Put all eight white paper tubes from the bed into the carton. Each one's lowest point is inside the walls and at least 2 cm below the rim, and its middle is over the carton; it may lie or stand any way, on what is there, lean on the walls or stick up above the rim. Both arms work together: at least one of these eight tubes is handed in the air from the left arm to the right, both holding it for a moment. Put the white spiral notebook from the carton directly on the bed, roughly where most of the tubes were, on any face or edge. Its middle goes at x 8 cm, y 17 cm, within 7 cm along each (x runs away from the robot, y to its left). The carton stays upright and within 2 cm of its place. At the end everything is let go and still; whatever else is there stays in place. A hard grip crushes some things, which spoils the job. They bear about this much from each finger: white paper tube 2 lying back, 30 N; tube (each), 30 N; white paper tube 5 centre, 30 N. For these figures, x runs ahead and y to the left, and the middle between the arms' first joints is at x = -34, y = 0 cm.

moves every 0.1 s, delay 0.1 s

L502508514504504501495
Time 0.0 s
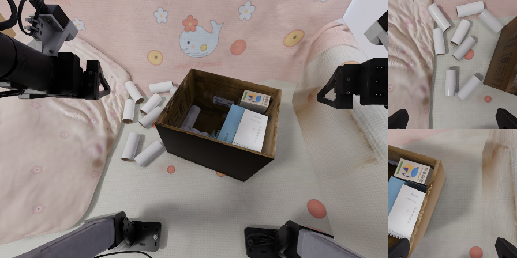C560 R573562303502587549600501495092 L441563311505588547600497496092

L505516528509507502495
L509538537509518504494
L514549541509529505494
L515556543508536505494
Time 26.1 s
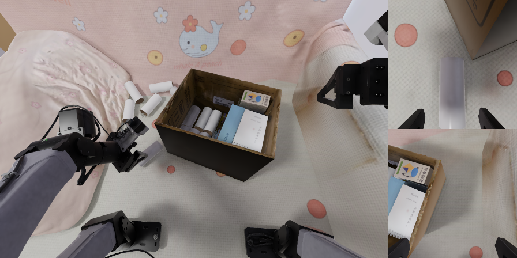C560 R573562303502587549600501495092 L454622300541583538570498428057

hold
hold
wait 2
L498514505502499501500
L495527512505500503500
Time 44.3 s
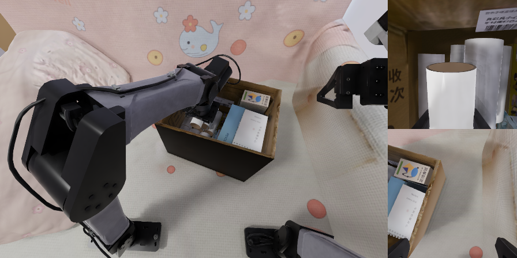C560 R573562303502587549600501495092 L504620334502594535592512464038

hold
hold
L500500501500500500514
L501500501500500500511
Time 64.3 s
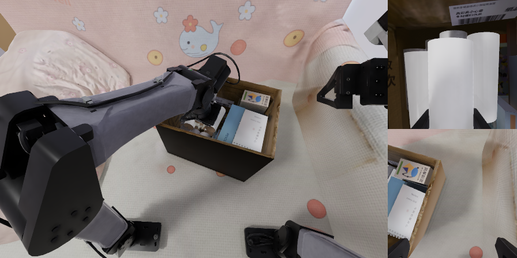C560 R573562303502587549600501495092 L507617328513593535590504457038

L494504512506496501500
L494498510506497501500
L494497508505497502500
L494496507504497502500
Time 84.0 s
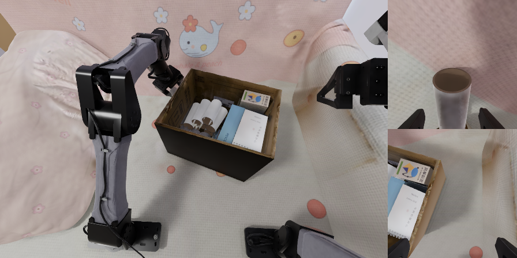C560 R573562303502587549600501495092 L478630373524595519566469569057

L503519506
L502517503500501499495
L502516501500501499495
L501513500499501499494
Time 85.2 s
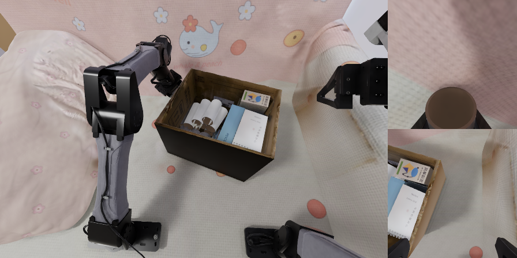C560 R573562303502587549600501495092 L478636374524595520566469568038

L500500501500500500495
L500500501500500500495
R486501506500502503495 L501484501504507494507
R471501511500505505495 L502468502508514489500
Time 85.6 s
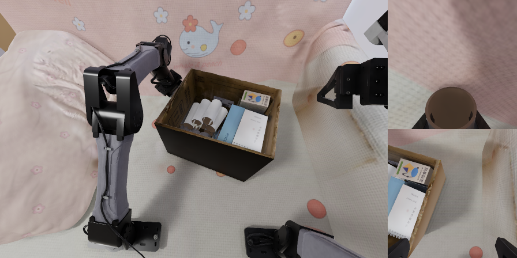C560 R573562303502587549600501495091 L478636374524595520567468568037

R451502518500501510494 L498441504516519484500
R441503522499499515494 L491414507523520480500
R439502527498498519494 L489387509531521478500
R436499529499497523494 L492366512538523477500
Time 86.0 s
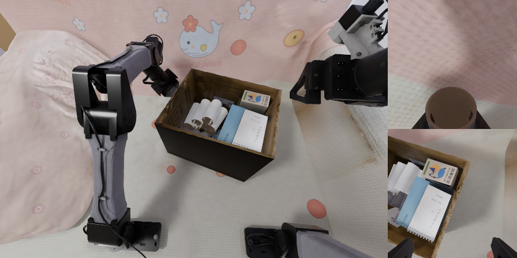C560 R557564306491588546600510500083 L476631374539589522571456555037

R434495530500496525494 L501362503540525477500
R433493529500495526494 L508368494539528478500
R434493530500496524494 L519378480534529478500
R434494530500496521494 L526382468529530478500
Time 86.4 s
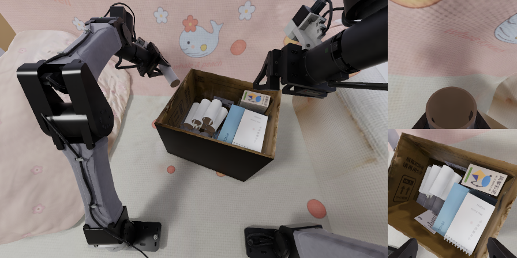C560 R538566314471586541595530505074 L473601377562570537567429523037

R434496528500497517494 L538398452516529479500
R434496526501497514494 L547410441506527480500
R447495520501498510494 L557436435495523484500
R459494516502498507500 L565462432486520488500
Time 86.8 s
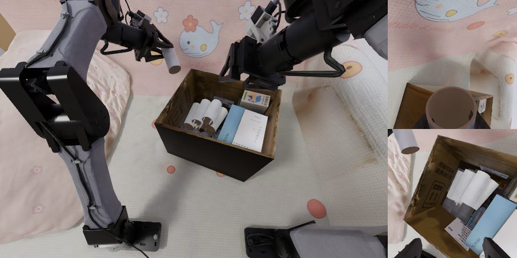C560 R519568321457583536590542509065 L480580370580553529556417497037

R477493512502500505500 L566482432483516492500
R486493509502501504500 L559488435485512494500
R492493507502501503500 L539486443489507495500
R493494507502500502500 L524477456496503495500
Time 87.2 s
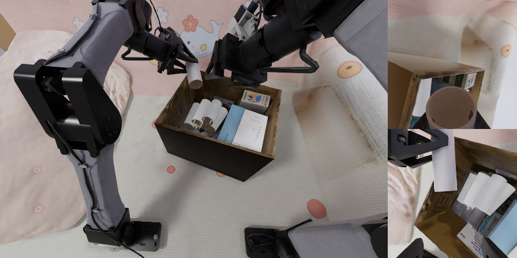C560 R513568323455582536589545510063 L500584352584554503554416505037

R493494506502500502500 L513468474502501494500
R493496506 L506465485505500494500
R494498504 L504466492505500494500
R496498503 L503469491504500494500
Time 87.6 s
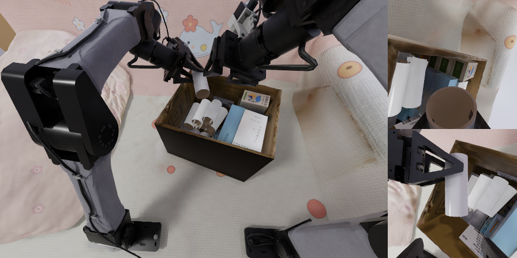C560 R512567324454581537588546510063 L504585346584554499554416508037

R498498502 L503469490503500495500
R499498501 L503469490503500495500
L503471490503500495500
L502476491503501496500
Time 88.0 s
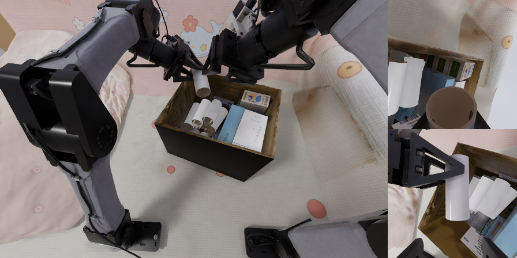C560 R511567325454580538588546510063 L504582346585552501552415507037

L502486494501501497500
L501498498
L500504500
L500505500
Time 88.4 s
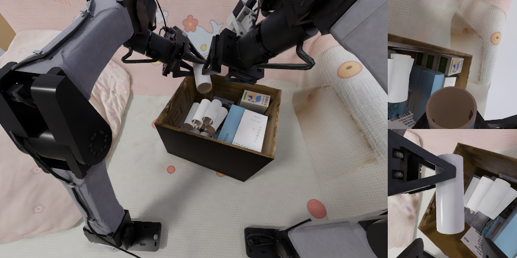C560 R511567325453580538588546510063 L505576344587549502549413504037

L500505501
L500505501
L500505501
L500505502
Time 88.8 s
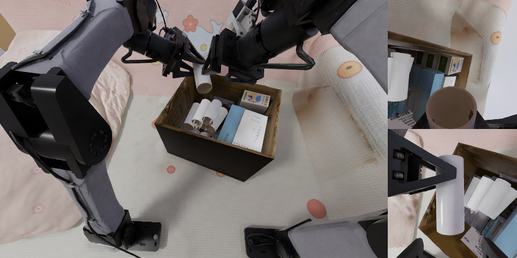C560 R511567324453580538588547510063 L505576343587549501549413504037

L500504502
L500504502
L500504502
L500504503
L500503502
L500502502
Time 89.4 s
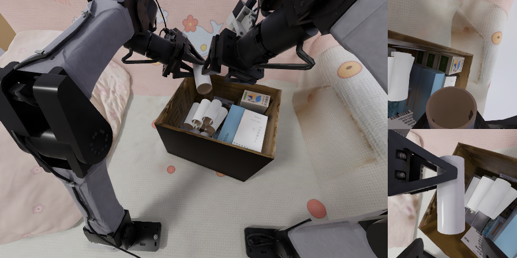C560 R511567324453580538588547510063 L505577343587549501549413505037

hold
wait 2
R492508509501499501500
R484515518503498501500
R479526520502498501500
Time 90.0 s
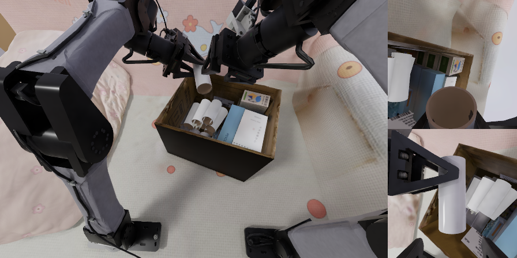C560 R510567326453579538588547511063 L505577344587549501549413505037

R479535517499498500500
R486535510497499499500
R491528506497500499500
R495519503498501499495
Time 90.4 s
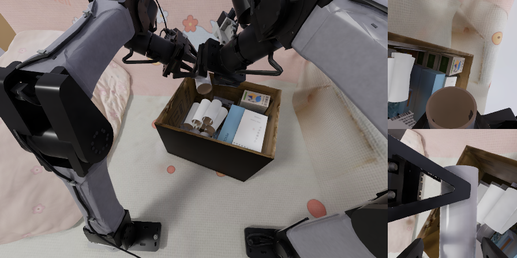C560 R505575330451579537587547513063 L505577344587549501549413505037

R498513501498501499495
R499511500498501499494
R501512500498501498494
R501512500498501498494
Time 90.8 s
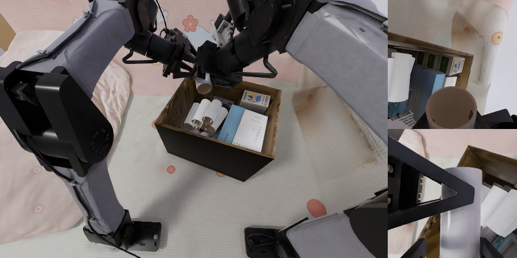C560 R503575331451579537587548514055 L505577344587549501549413505037

R501512499498500498494
R500510499498500498494
R501507500498500499494
R501504500499500499494
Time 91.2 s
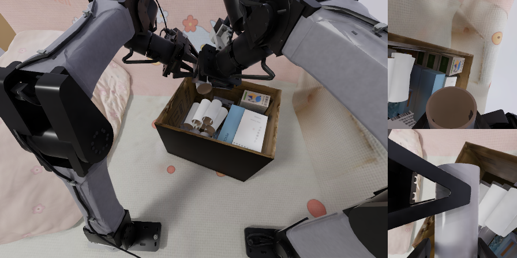C560 R503578330452580536587547513046 L505577344587549501549413505037

R501502500500500499494
R501501499500500500494
R500500499500500500494
R500499499500500501494
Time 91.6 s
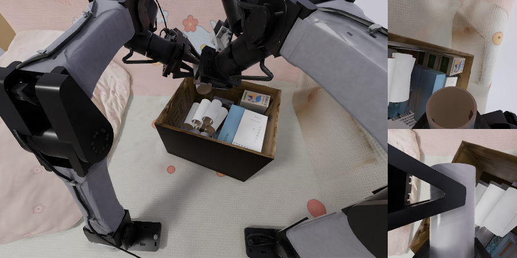C560 R504579331453581536588546512039 L505577344587550501549413505037

R500498499500500501495
R500499499500500501495
R500498499500500501507
R500498499
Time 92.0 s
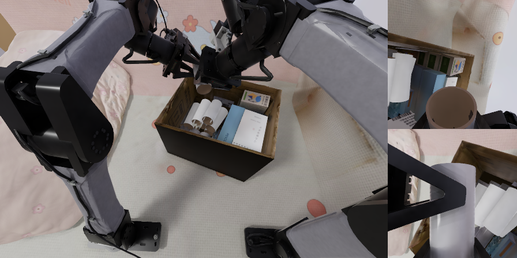C560 R504579331453581536588546512038 L505577344587550501550413505037

R500498499
R500498499
R500498499
R500498499
R500498499
R500498499
R500498499
R500498499
R500498499
R500498499
R500498499
R499498499
R499498498
R500498499
R500498499
hold
R499498499
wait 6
L500499499501500500525
L500499499501500500525
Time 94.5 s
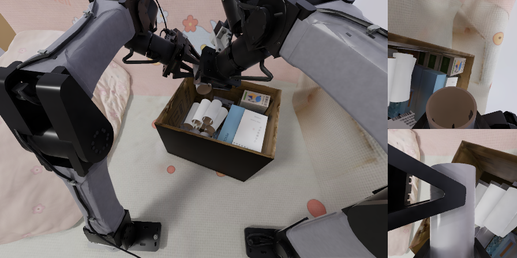C560 R504579331452580535587547512038 L505577344587550501550413505043

L500500500501500500514
R504502502501501497500
R504502503501501497500
R504503503501501497500
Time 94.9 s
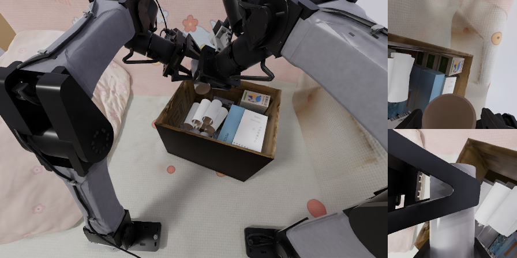C560 R503578330450579535586549513038 L505577344587549501549413505062

R504502503501501497500 L484496495500501504500
R504503502501501497500 L468492491500502506500
R519506498502511492500 L446488495509500516500
R533509494503521487500 L428493503517496524500
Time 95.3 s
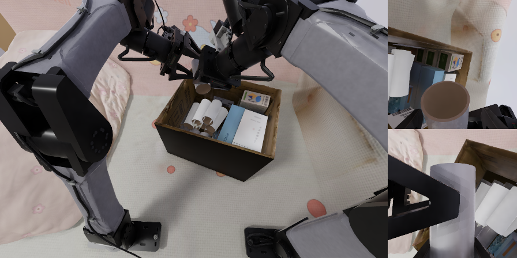C560 R504578330452580536587548512038 L501573343587550501550413502062

R536519488501530481500 L419503499521493532500
R531525488501535477500 L417503490524492536500
R519539494498535475500 L417494475527492538500
R514552499494535473500 L417489469529492539500
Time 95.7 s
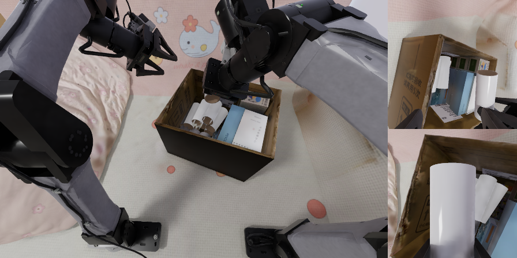C560 R510583324476586545594531491038 L479574343571567518569428493062

R507560510493530475500 L417491464526492540500
R500565518492526477500 L417495462522491541500
R500555518495518484500 L421498455515491540500
R502545514499511490500 L425499448509492540500
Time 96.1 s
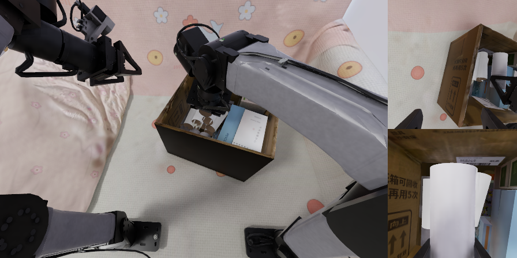C560 R508601326506592539594508466038 L457570328544579542589457486062

R507532507500507493500 L434496447504493536500
R508529503499504494500 L442494445499493532500
R507525502498503494500 L456498456496494523500
R506522501498502495500 L467502466495495516500
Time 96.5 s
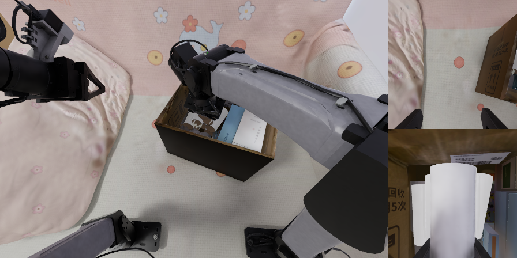C560 R508607328512592538592504461038 L439566313516583554599487491062

R506519502498502495500 L479506479494497510500
R506518501498502495500 L485506487494498507500
R506517501498502495500 L489505491495498506500
R506517501498502495500 L489504492496498506500
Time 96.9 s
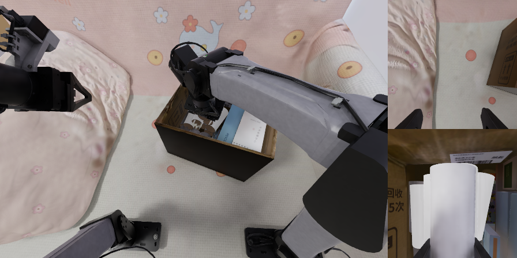C560 R508608328512592538592504461038 L435566308509585553600493493062

R506516500498502495500 L489504493496497505500
R505511500498502497500 L490504493496497505500
R504508498498501497500 L492503494497498504500
R504506497498501498500 L494502496498499503500
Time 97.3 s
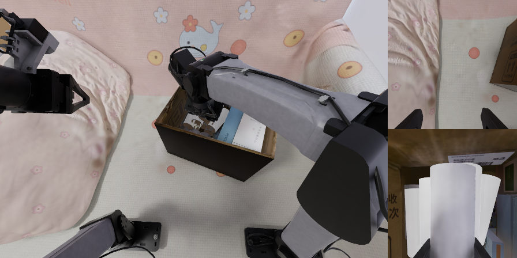C560 R509611329515591539592502460038 L433566307507586551600496494062

R503504496 L497501497
R503503496 L499500499
R503503496
R503503496
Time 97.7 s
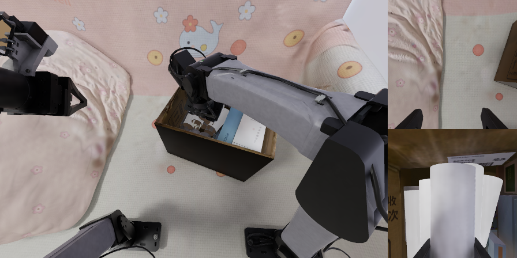C560 R509612329515591539591502459038 L432567306504587549600498495062

R503503496
R503502496
R502502496
R502502496
R502502497
R502502497
R502502497
R502502497
R502501497
R501501497
R501501497
R501501497
R501501498
R501501498
R501501498
R501501498499499499514
R501501498499499499511
R499499500500499500505
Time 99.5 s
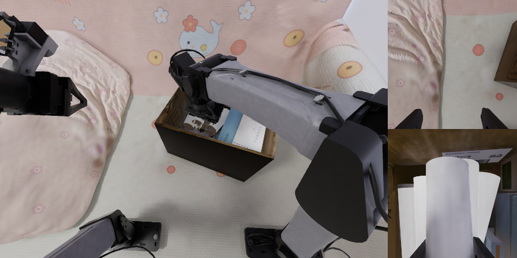C560 R511613327518592535591498459047 L432567306504587549600498495062

R493491510505500504500
R490487513507500506500
R490487513507500506500
R494477505504500503500
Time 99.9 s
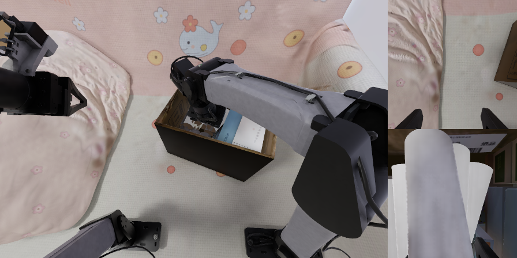C560 R512615325521593531591493459049 L432567306504587549600498495062

R500468496500500501500
R500445495501500501500
R501431491501499501500
R511428480502498503540
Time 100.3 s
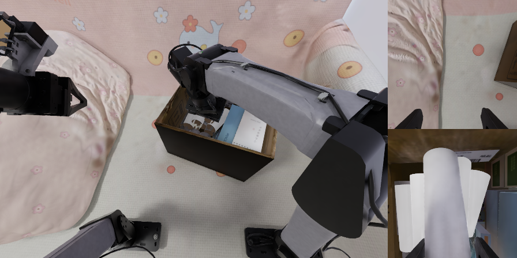C560 R511606327519592534591496459049 L432567306504587549600498495062

R523434466501497503540
R543454452493497499520
R555468448487497496500
R561491450484498494500
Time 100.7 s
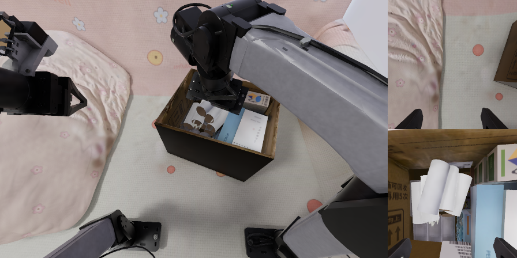C560 R516586320515591537592501461088 L432567306504587550600498495062

R563507452485499494500
R547510460489499496500
R532505469494498499500
R515500482497498501500
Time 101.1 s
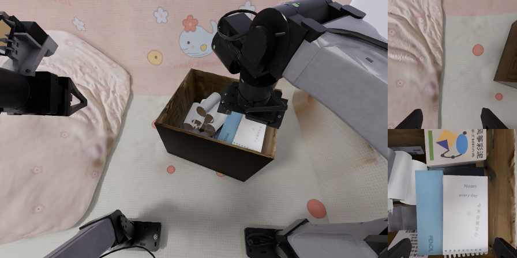C560 R534587308522594526591490459088 L432567306504587550600498495062

R507500489498498501500
R502500493
R502501493
R502501493
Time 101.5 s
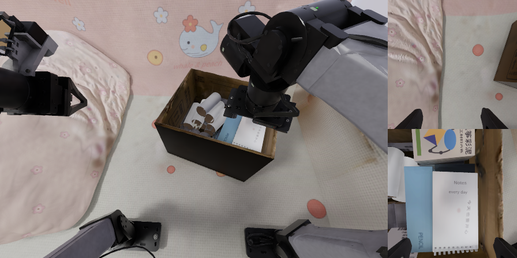C560 R537587306522594525591490459088 L432567306504587550600498495062

R502500494
R501498495
R501498497
R501499497
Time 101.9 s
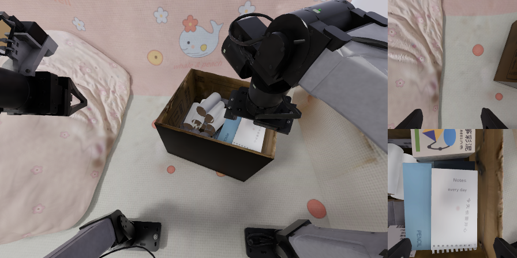C560 R537587305521595525591490461088 L432567306504587550600498495062

R501501498
R501501499
hold
hold
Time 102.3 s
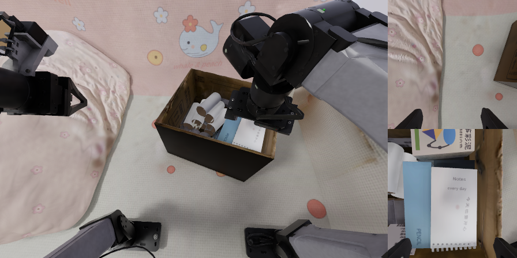C560 R537587304520595524591490461088 L432567306504587550600498495062

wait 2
R500511507497500503500
R500521515495500506500
R503533514495501505500
R502541513496500503500
R497537510498499502500
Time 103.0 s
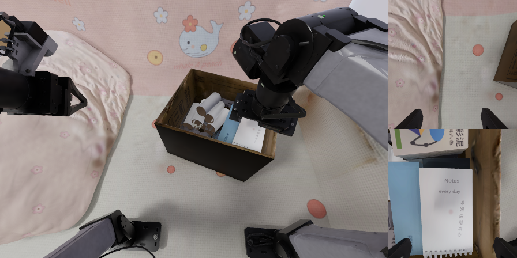C560 R540592304519597518591490459088 L432567306504587550600498495062

R494527512
R494520512503500503500
R494518512503500504500
R496515509503500505500
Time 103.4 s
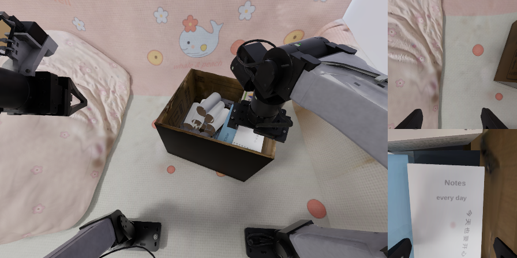C560 R540600304517597516591490460088 L432567306504587550600498495062

R498512507503500505500
R499507506503501504500
R500505505502501502500
R501504504
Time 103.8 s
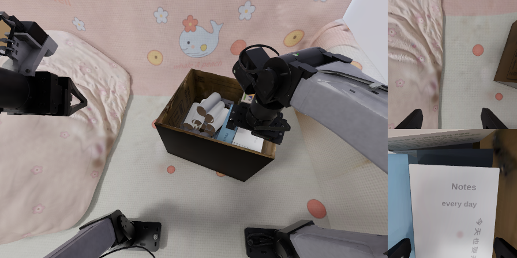C560 R539603305512598517592495460088 L432567306504587550600498495062

R501504504
R502504504
R502504504
R502503503
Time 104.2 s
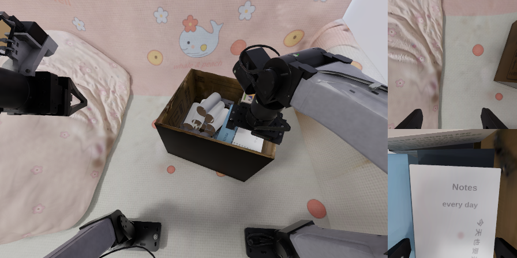C560 R539603305512598517592496460088 L432567306504587550600498495062

R502503503
R502502503
R502502502
R502501502
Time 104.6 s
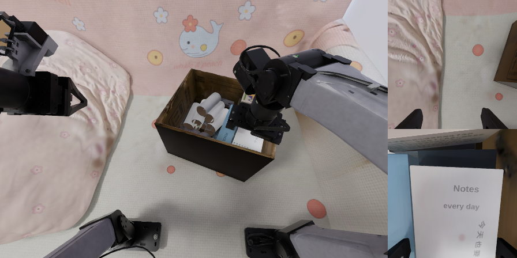C560 R539604306511598518592497460088 L432567306504587550600498495062

R502501502501501499495
R502501501501501499495
R502501501501501499490
R501500501501500499490
R501500501500500499490
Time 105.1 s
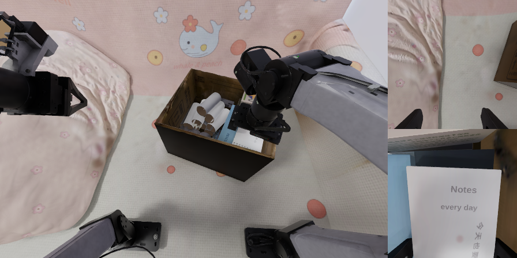C560 R540604306512598517591496460080 L432567306504587550600498495062

R500500501500500499490
R500500501500500499495
R500500501500500499495
R501495497498500498495
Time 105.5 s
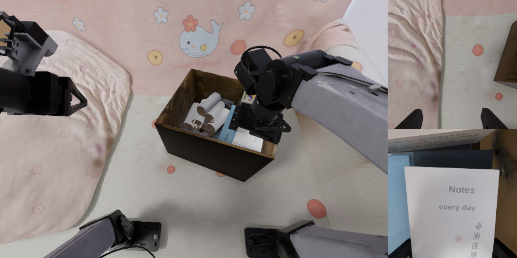C560 R540604306512598517591496460078 L432567306504587550600498495062

R502489492496500497505
R500476493496500497500
R498464492496500498500
R491451499499496500500
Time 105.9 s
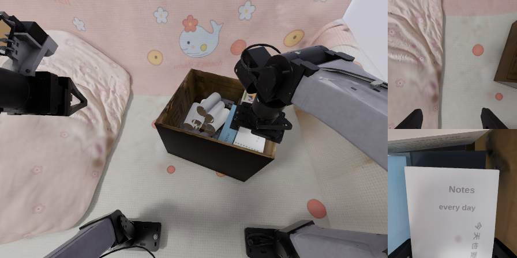C560 R541602305514598516591493459078 L432567306504587550600498495062

R485444504501492502500
R481446517507482503500
R481452528511474503500
R482454539518472503500
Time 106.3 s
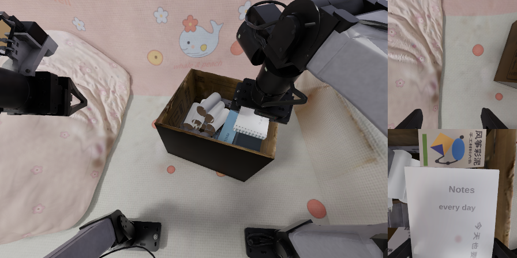C560 R538586311512596524594497466078 L432567306504587550600498495062

R481451550524472504500
R476446558530474505500
R473440565535476507500
R465436566539478509500
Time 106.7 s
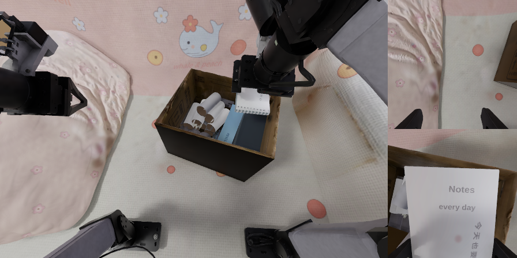C560 R535575323505590543599501488078 L432567306504587550600498495062

R460433565541479510500
R453429561543480511500
R448425557545480512500
R439427551544480512500
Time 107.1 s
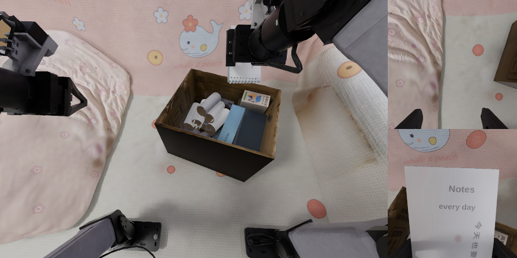C560 R529563340494572569600505504078 L432567306504587550600498495062

R430429543543479513500
R420435535540478514500
R415443530536479514500
R411457521528479512500
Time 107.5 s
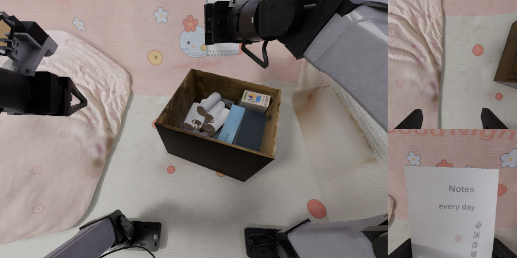C560 R514553352479547586598508519078 L432567306504587550600498495062

R409467513522479511500
R410478502514480509500
R412482495509481508500
R418487487503482505500
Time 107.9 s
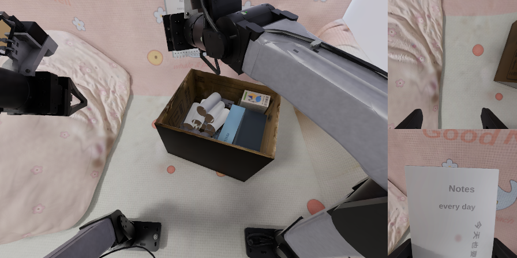C560 R489559357465540585593508535078 L432567306504587550600498495062

R423496482498483502500
R434512476492485498500
R442529473486486494500
R452543471482488490500
